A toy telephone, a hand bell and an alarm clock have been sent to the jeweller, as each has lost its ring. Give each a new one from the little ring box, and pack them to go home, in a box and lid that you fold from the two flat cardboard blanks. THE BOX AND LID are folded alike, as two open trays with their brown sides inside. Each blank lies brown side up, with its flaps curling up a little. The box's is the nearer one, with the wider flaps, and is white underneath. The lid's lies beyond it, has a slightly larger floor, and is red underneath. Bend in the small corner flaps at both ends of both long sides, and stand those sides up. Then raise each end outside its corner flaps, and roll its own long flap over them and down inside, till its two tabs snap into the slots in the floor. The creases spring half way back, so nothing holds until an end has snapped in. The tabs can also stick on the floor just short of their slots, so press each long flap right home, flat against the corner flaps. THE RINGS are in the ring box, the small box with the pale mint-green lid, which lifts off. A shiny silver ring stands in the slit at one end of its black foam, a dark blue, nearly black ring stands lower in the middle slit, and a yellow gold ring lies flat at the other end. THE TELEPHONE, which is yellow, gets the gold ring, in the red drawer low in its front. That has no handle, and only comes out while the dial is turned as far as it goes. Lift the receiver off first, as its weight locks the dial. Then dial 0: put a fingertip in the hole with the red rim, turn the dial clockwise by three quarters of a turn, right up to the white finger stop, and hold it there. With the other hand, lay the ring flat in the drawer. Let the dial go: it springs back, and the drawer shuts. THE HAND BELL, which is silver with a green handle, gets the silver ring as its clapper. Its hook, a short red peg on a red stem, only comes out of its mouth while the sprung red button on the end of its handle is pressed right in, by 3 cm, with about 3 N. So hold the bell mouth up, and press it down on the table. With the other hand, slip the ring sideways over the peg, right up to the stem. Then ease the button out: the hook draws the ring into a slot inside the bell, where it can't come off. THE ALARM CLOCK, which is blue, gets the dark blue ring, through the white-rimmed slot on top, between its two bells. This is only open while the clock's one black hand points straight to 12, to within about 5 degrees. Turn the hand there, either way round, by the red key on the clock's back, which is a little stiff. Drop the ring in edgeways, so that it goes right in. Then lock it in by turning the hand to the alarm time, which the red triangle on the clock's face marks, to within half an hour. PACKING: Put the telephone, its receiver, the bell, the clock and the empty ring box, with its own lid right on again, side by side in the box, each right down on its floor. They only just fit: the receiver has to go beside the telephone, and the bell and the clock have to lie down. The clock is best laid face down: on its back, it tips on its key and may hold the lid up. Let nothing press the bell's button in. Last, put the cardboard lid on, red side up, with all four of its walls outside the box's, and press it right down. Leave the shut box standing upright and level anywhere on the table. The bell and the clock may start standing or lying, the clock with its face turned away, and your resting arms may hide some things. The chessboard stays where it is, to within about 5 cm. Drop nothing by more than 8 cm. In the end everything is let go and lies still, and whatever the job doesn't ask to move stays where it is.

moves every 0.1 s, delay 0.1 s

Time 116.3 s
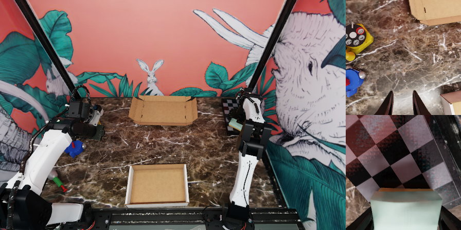C550 R593707406510598515583500445079 L416672367508587549599500483029

hold
hold
R502500499
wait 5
R501488499
R501476499
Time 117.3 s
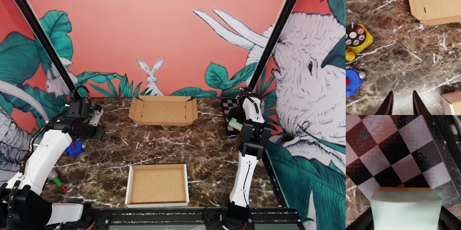C550 R593706406510598515583499445079 L416672367508587549599500483029

R497465498500499500490
R493463493
R479481482496494502490
R466496475495490502490
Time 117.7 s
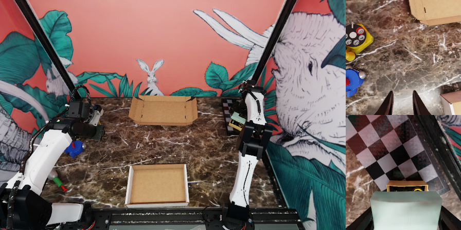C550 R593694407512597519584501445079 L416672367508587549599500483029

R457502471495487502490
R455494478501485501490
R458487486506484500490
R460488487507485500490
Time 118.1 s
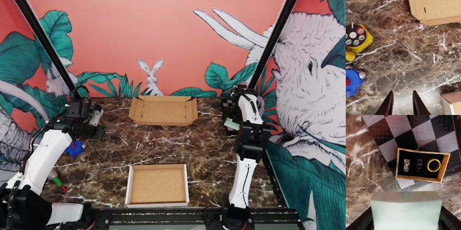C550 R580697397508599510590497456079 L416672367508587549599500483029

R460491487506485501490
R460494486505484501490
R459496484504484502490
R458496483504483502490
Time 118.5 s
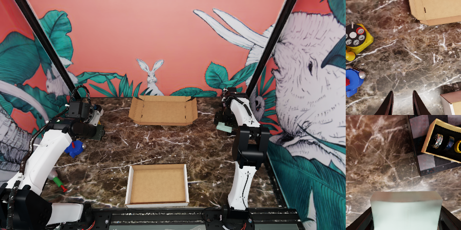C550 R568695391507599513596497471079 L416672367508587549599500483029

R457495483504483502490
R459495483504484503490
R459495483503483503490
R459496481503483503490
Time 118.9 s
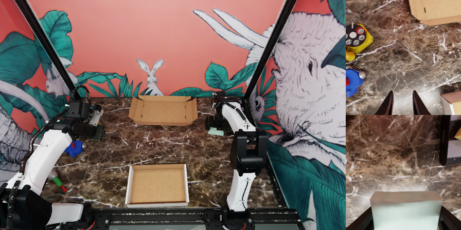C550 R555695384505599515599497488079 L416672367508587549599500483029

R459497481503483503490
R458498479502483503490
R458497480502482503490
R462498482502483503490
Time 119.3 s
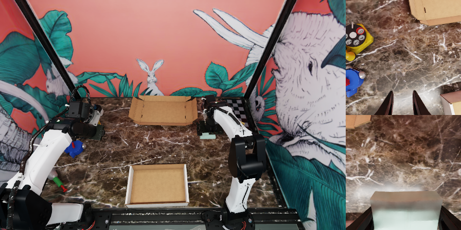C550 R543694378503599516600496506079 L416672367508587549599500483029

R461498480502483503490
R460498479502483504490
R463498480501484504490
R462498480501483504490
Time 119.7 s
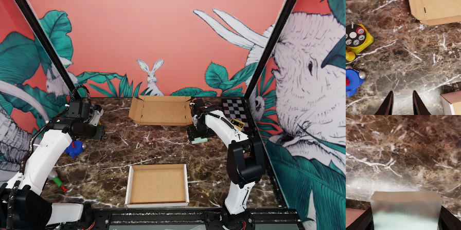C550 R533694373500599516598496521079 L416672367508587549599500483029

R462499479501483503490
R464499479501484503490
R463501478500483504490
R462502478500483504490
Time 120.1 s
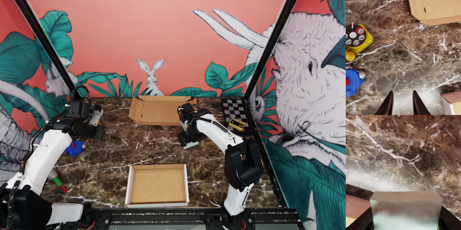C550 R519694366497599516591497540079 L416672367508587549599500483029

R469503481500486504490
R474513484500488503490
R482522488500491503490
R486523491500493503490
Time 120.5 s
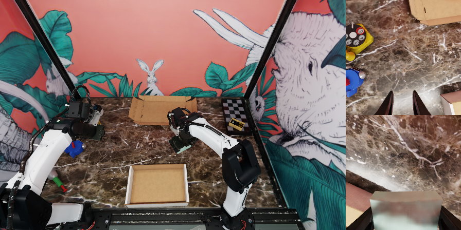C550 R510696361494599515585497553079 L416672367508587549599500483029

R489523495500495503490
R492521499500497504490
R494522499500498503490
R495523498499499503490
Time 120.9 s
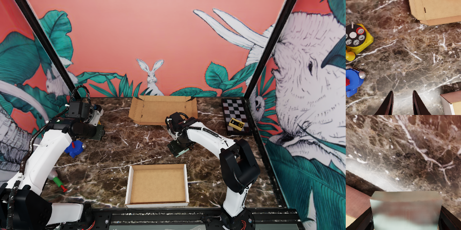C550 R509701360493598516582497556079 L416672367508587549599500483029

R495521498498499503490
R495520498498499502490
R496519497498499502490
R497519496498499502490
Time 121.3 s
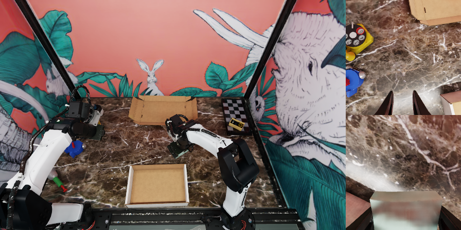C550 R508705360492598517582497556079 L416672367508587549599500483029

R497520495498499502490
R497517496498499502490
R497514496497499502490
R497511496497499502490
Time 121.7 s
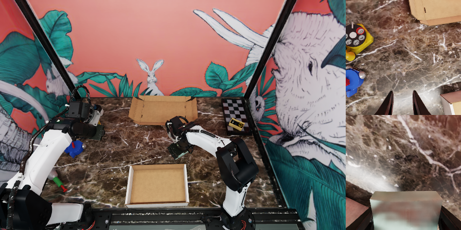C550 R508708360492598517583497556079 L416672367508587549599500483029

R497510495497499502490
R497510495497499502490
R497509495497499502490
R497509495497499502490
R497510495497499502490
R497509495497499502490
R498510495497499502490
R498509495497499502490
R498510495497499502490
R498510495497499501490
R498510495497499501490
R498516495497499501490
R498522495497499502490
R498526495497499502490
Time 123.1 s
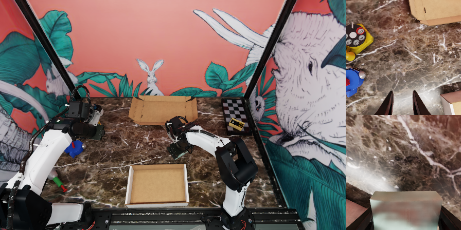C550 R508708361492598518583497556079 L416672367508587549599500483029

R498527494497499501490
R497523496498499502490
R497517497498499502490
R497516496498499502490
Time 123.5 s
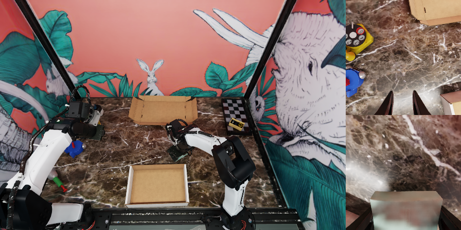C550 R508714360492598517583497556079 L416672367508587549599500483029

R497517496498499502490
R498519495498499502490
R499520494497499502490
R499518494497499501490
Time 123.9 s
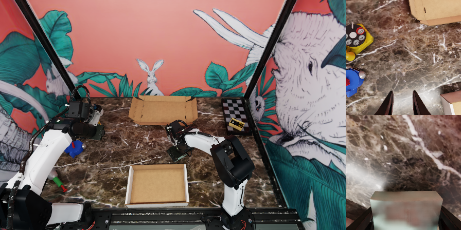C550 R508716361492598517583497556079 L416672367508587549599500483029

R498514494497499502490
R498512494498499502490
R499510494497499502490
R499510493497499501490
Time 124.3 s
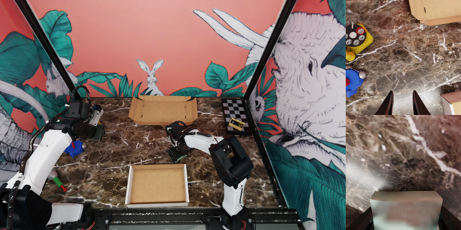C550 R508718361492598518583497556079 L416672367508587549599500483029

R499509494497499501490
R499509494497499501490
R499509493497499501490
R499509494497499501490
R499509494497499501490
R499509494497499501490
R499509494497499501490
R499509494497499501490
R499509494497499501490
R499509494497499501490
R499509494497499501516
R499508494497499501516
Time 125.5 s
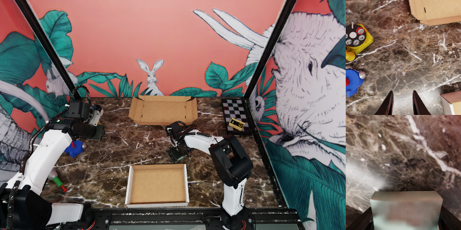C550 R508718361491598518582497556080 L416672367508587549599500483029

R499508494497499501512
R502508493
R503507493
R503507493
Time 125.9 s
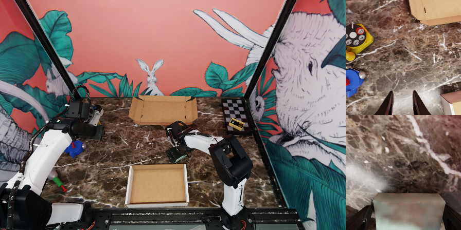C550 R507718361489598517582499557093 L416672367508587549599500483029

R503507493
R503507493
R503488493
R503469493
R503451494
R503435498
R513435505502505501500
R526444508502510501500
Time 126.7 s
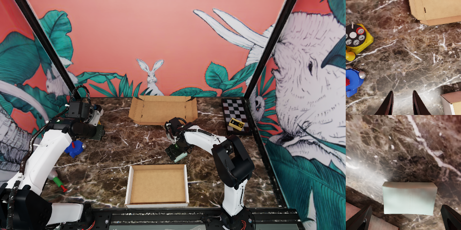C550 R507711360491599513582500557093 L416672367508587549599500483029

R539463511500516500500
R547475515500519499500
R541480515501518499500
R538478517503518500500
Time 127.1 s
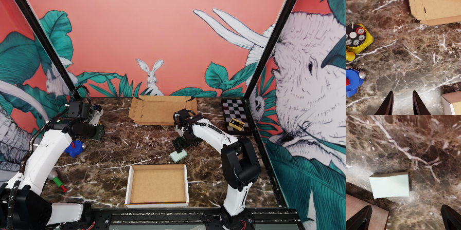C550 R517702364493599513589500546093 L416672367508587549599500483029

R538476521504519500500
R535477521504519500500
R538477522504520500500
R539481521503520500500
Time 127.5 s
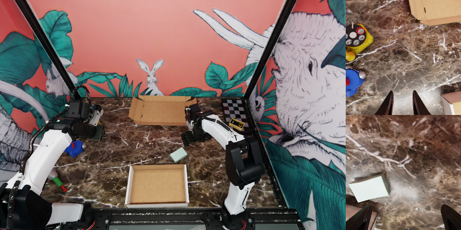C550 R526700369494599515595501532093 L416672367508587549599500483029

R538484519502519499500
R540487520502519499500
R540488520501519499500
R540488520501519498500
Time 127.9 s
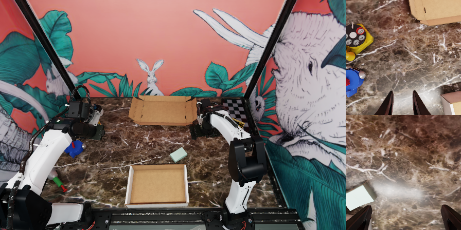C550 R539697376496599517599501513093 L416672367508587549599500483029

R543486521501519498500
R543486520501519498500
R543487518501519498500
R544487518501519498500
